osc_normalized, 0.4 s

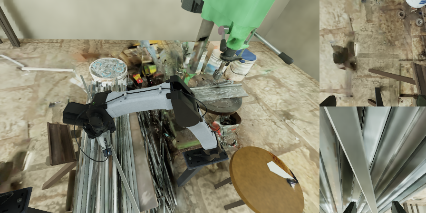R 190 46 -5, 38 8 -92, -18 98 2, 39. L 276 449 233, 45 0 -89, 1 -100 1, 92. Camera -181 -31 569, 60 -28 -75, -27 -95 14

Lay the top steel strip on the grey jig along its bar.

[0.000, -0.001, -0.053, -0.004, 0.001, 0.003, 0.13, 0.000, 0.000, 0.000, 0.000, 0.000, 0.000, -1.00]
